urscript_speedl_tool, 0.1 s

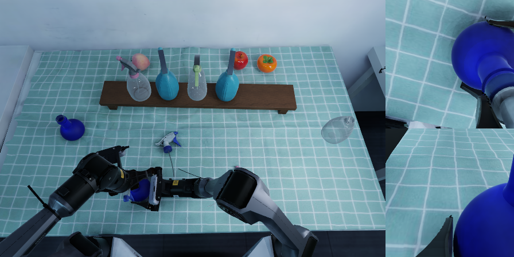R -203 825 163, -97 24 6, 4 -6 100, 84. L -205 717 152, 2 100 7, 96 -4 27, 33. Camera 857, -2 90 43, 100 2 0

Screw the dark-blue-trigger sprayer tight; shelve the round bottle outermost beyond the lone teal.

speedl(in_tool([0.000, 0.000, 0.000, 0.00, 0.00, 0.00]), a=5) # right
rq_move(145) # right
speedl(in_tool([-0.002, -0.003, 0.010, 0.02, 0.00, 1.76]), a=5) # left
rq_move(255) # left
